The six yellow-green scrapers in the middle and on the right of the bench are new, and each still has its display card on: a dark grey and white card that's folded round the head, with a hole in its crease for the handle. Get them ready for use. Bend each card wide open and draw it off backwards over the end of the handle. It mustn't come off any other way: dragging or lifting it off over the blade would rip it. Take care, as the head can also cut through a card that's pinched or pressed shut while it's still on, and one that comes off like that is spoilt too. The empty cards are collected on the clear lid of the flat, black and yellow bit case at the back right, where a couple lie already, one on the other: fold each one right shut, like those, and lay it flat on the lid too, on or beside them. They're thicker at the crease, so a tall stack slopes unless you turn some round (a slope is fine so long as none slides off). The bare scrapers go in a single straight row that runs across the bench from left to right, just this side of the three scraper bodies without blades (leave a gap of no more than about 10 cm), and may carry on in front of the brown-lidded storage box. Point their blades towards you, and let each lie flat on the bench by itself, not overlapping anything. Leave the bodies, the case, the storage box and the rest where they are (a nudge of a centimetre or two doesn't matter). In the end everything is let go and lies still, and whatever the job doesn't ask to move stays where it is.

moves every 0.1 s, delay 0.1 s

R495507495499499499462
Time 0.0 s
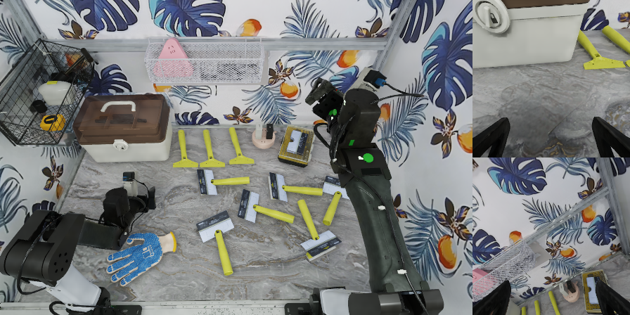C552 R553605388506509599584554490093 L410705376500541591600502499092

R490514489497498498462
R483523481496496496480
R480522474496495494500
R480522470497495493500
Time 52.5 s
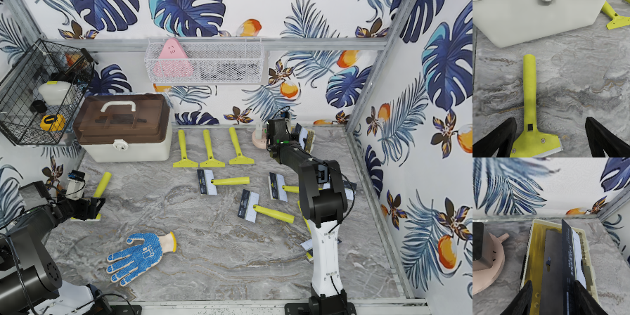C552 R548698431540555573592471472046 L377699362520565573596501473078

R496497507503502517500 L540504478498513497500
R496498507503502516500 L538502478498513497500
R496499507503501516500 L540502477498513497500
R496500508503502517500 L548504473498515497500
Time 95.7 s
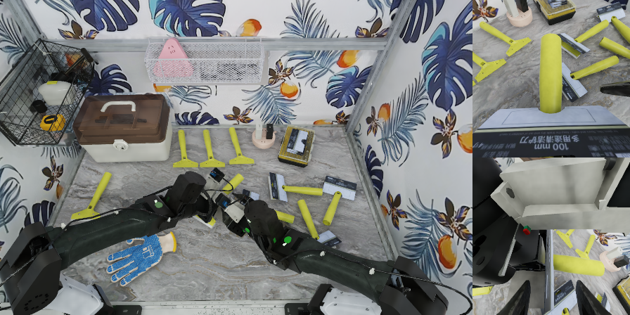C552 R488677348445538575562457566041 L481684354550566556574501433023

R497498500500499500468
R498499500500500499489
R498499500
hold
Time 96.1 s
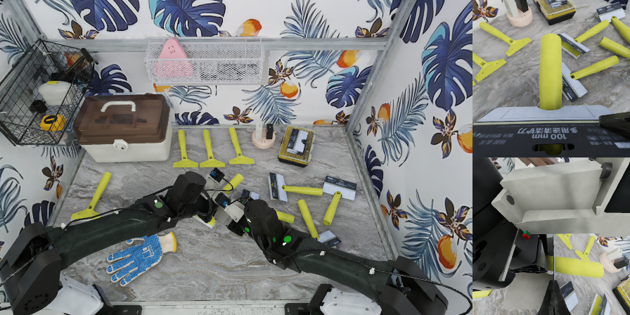C552 R488676348445537575562457566001 L481684354550566556574501433023

R500500501
R502501501
R506499506
R510497510
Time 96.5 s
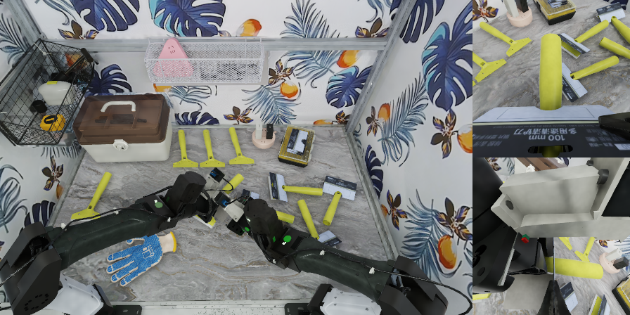C552 R488676348445537575562457566001 L481684354550566556574501433023

R516495516
R518493518
R520493519
R523493521 L499502499
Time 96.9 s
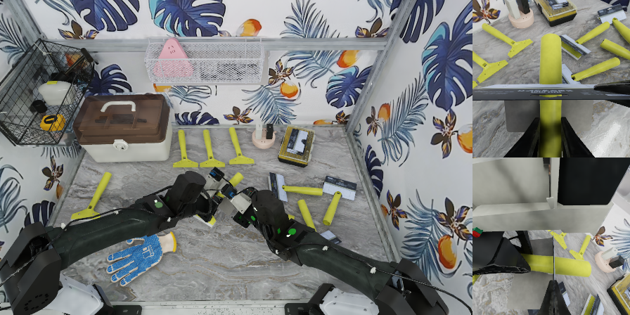C552 R493674354445537575562458566001 L481683355550565557575501434023

R525494522 L499503498
R523495522499497498500 L499503497
R521494523499496499500 L499504497
R522494525499496499500 L498504498
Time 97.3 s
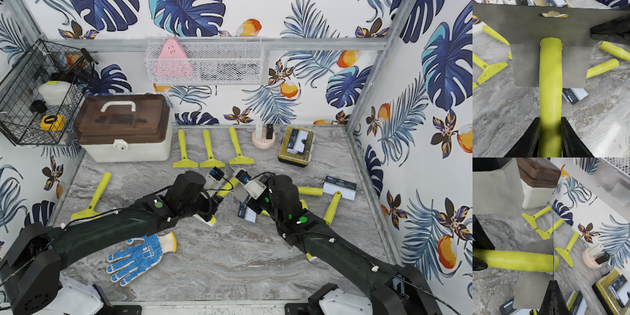C552 R503671364449536578565457563001 L481683355551564558575501433023

R513496515498496500500 L498504498
R513501516497501501500 L498504497
R515505519497506502500 L498504497
R515507517496506502500 L498504498
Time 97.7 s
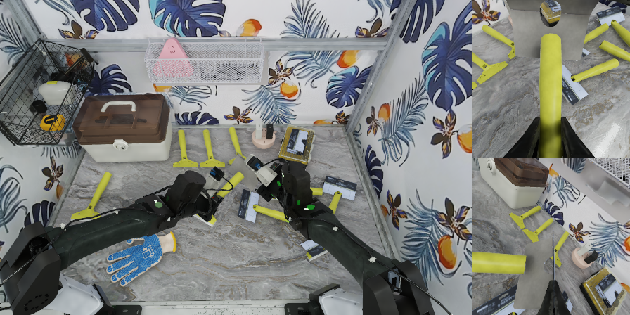C552 R509669372450535579567457561001 L481683355551564557575501433023

R521505523497512504500 L491506500
R523501527499516506500 L483509502499498501490
R520499525499515505500 L483509501498498501490
R522500526499517505500 L472515502498496502490
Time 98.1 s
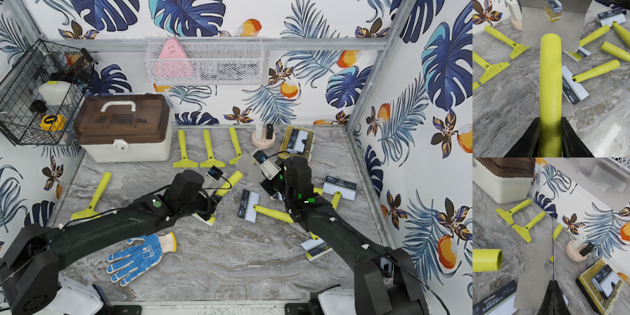C552 R515671379457537582573461556001 L479682355550564558576501434023

R523498525500517505500 L465520504498495502490
R525498528500519506500 L457524505497493502490
R527500528500519506500 L456523507498493502490
R527501528500520506500 L459520507499494501490
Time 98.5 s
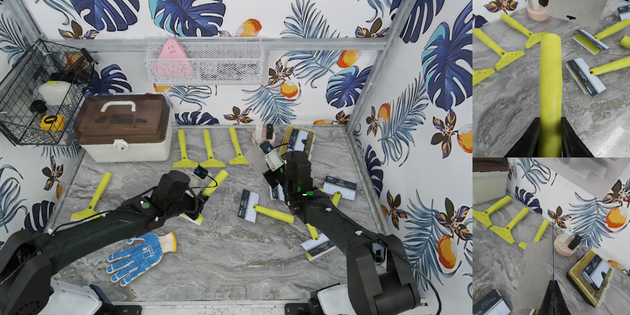C552 R521672388471537588583465542001 L466687358543566562582501442023

R527501528500520506500 L459519506499495500490
R520499520500515505500 L472516503
R521499520500515505500 L472516503499497500490
R523500521500516505500 L471517504499497500490
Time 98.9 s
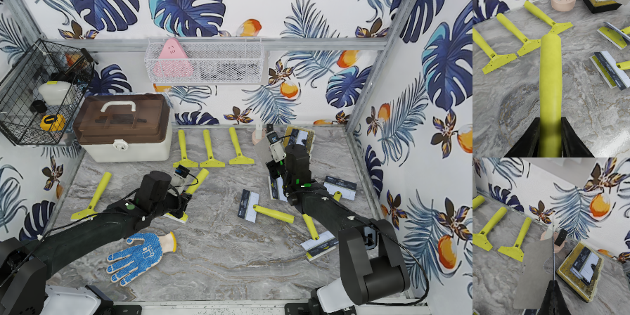C552 R527673394482537591589468531001 L455690361538566565586500449023

R526501525499518505500 L463520504499495501490
R521503519499515504500 L470517503499496501490
R521504518499516504500 L472516502499497501490
R522505519499516505500 L471516503499497500490
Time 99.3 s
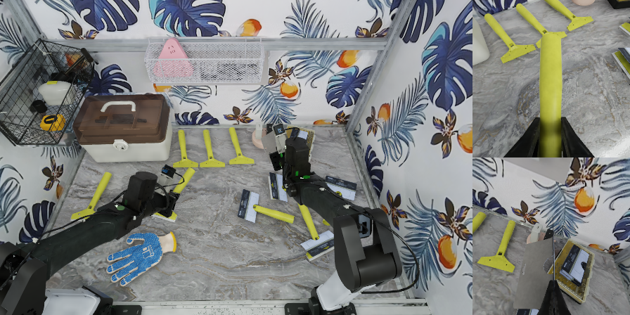C552 R532672401493536593594471518001 L444693363533566567590501456023

R526506523498518505500 L463519504499496500490
R523506517498515504500 L471518502499497500490
R523507516497516504500 L473517501499498500490
R523509516497517504500 L472517503499498500490
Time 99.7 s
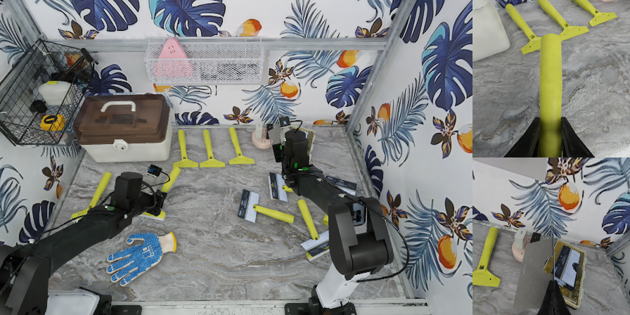C552 R537672409504535593597475505001 L432696365527567569593500463023

R526511521496519505500 L465520504498497500490
R522513514496515504500 L472519502498498500490
R523514513495516504500 L475523501497498500490
R524513514495516504500 L473527500496498500490
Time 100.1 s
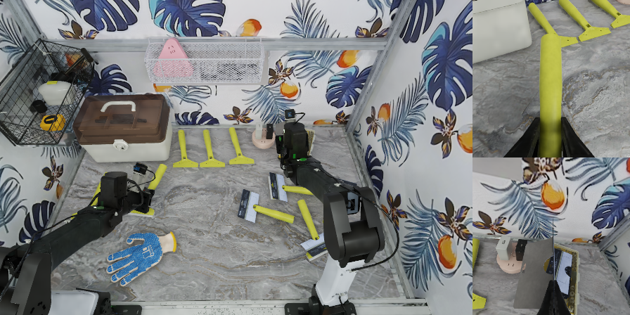C552 R542672415515536592597479492001 L421697368522565573595501470023

R527512520496518504500 L466529502496497500490
R523513513496515503500 L473526500496497500490
R520518507495514502500 L475524500496498500490
R517521505495512502500 L474525501497498500490
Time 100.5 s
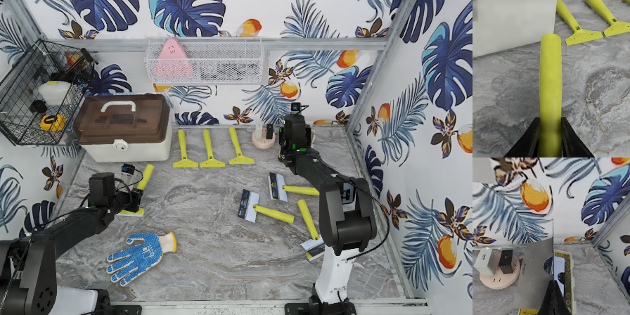C552 R549673422527537589596483479001 L410701371516566573597501477023

R517522508495512502500 L467527503497497499490
R514529505495510500500 L467533503497496500490
R512534500495508498500 L474536502497498499490
R511537496493506491500 L489537500
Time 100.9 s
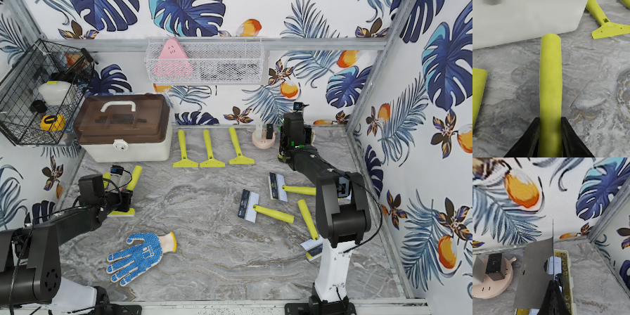C552 R551677425533540586594483472001 L398708373510567573599501485023

R511536494493504486500 L497538497498502499490
R510538493491503480500 L504531495499503499490
R510539493489503476500 L505524495499503499490
R508537494489503474500 L505515495500503499490
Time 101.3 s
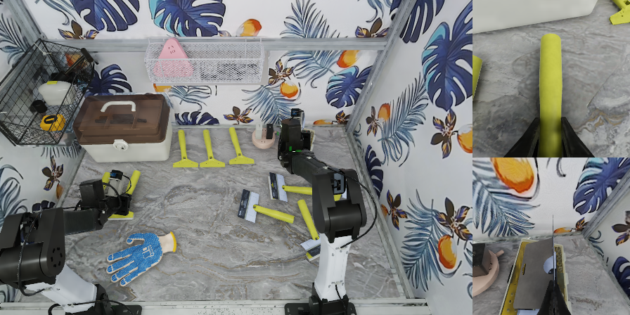C552 R554685425540538583590469471001 L396715373510568573599501486023

R503533494489502474500 L505512494499503499490
R502528493490502479500 L505514492498503498490
R502524493491502481500 L505516490496503498490
R502522493492502483500 L505516490496503498490
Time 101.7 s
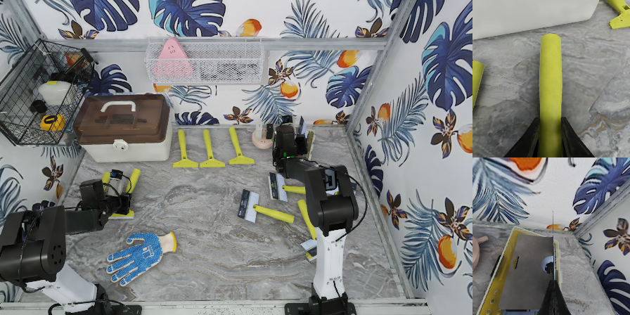C552 R554691426547535581583451473001 L396714375510566575599502485023

R502523493492502484500 L505517489495502498490
R501525492491502485500 L505517489495502498490
R501524492492502488500 L504517489495502498490
R501523491492502488500 L504517489495502498490
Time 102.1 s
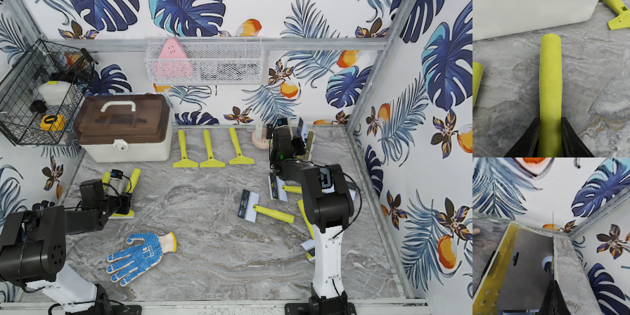C552 R555693426551531580576440474001 L396714375510565575599502485023

R501524492492502488500 L504517489495502498490
R501523492493502490500 L504517489495502498490
R501521491493502493500 L504517489495502498490
R501518491494502495500 L504515490496502499490
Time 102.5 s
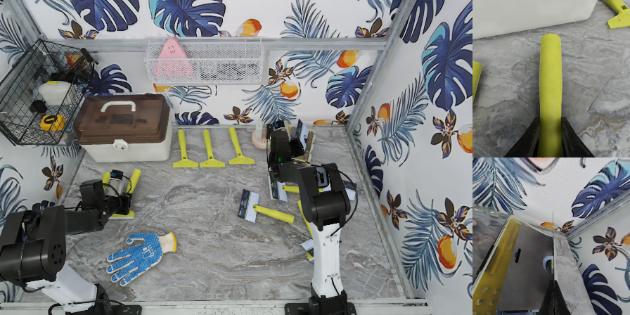C552 R555695426554529579570433476001 L396715374511566574599501484023

R500516491495502496500 L503510493497501499490
R500516492495502497500 L502508495
R500516492495501497500 L502508495
R500517492495501498500 L502508495
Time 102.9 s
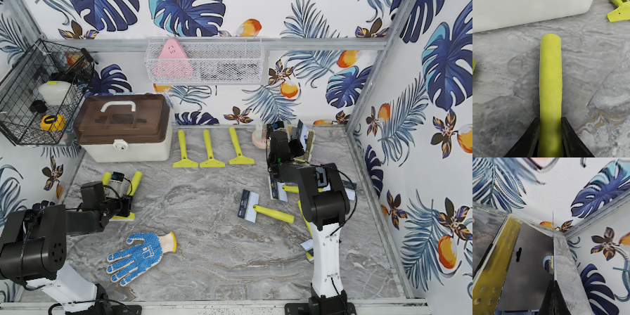C552 R555695426555528579569432476001 L397716373512567574599501484023

R500517492495501498500 L502508495
R500517492496501498500 L502508495
R500517492496501498500 L502508495
R500517492496501498500 L502507495497500499490
R500517492495501498500 L502507494497500499490
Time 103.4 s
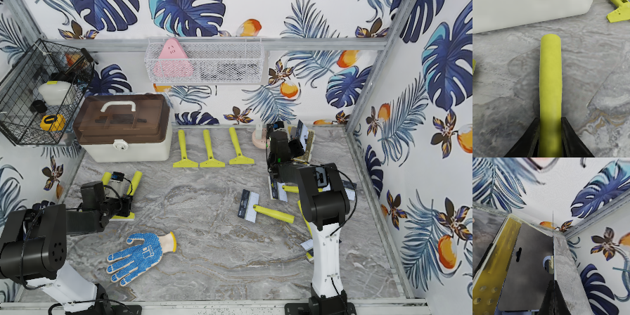C552 R555695426555528579569432476001 L397716374512566574599501483023

R500517492495501498500 L502507494497500499490
R500517492495501498500 L502507494497500499490
R500517492495501498500 L502507494497500499490
R500517492495501498500 L502507494497500499490
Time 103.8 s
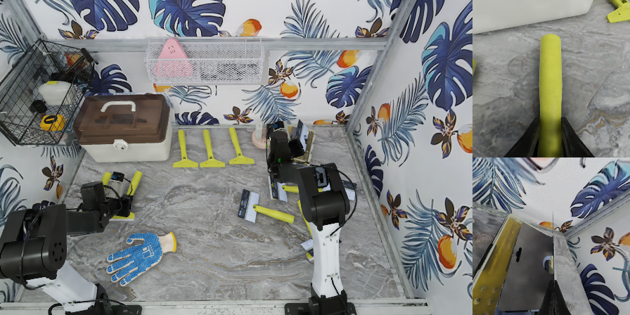C552 R555695426555528579569432476001 L397716374512566574599501483023

R500517492495501498500 L502507494496500499490
R500515493496501498500 L502507494496500499490
R499513495496501498500 L502507494496500499490
R499512496496501499500 L502507494496500499490
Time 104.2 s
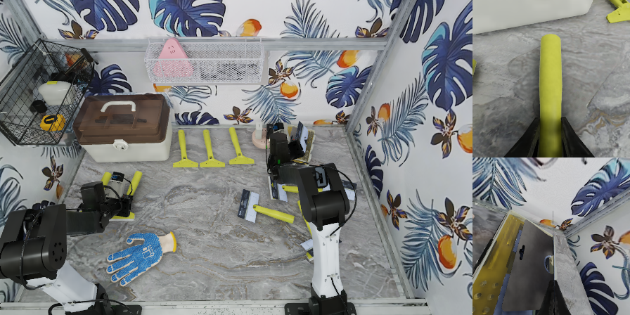C552 R555696425556528578568431476001 L397716374512566574599502483023

R499511497496500499500 L502507494496500499490
R499510497496500500500 L502507494496500499490
R499510497496500500500 L502507494496500499490
R499510498496500500500 L502507494496500499490
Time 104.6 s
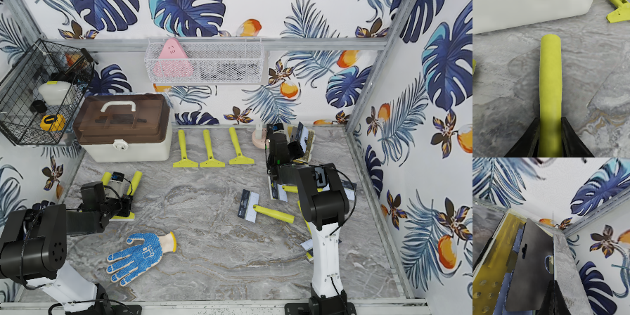C552 R555697425557528578568431475001 L397716374512566574599501483023

R499510498496500500500 L502507495497500499490
R499511498496500500500 L501507495497500499490
R500507497497500500540 L501507495497500499540
R501504497497500500540 L501507495497500499540
R502498497497500500532 L501505496498500499540
R503491498497500501507 L497504497498498501518
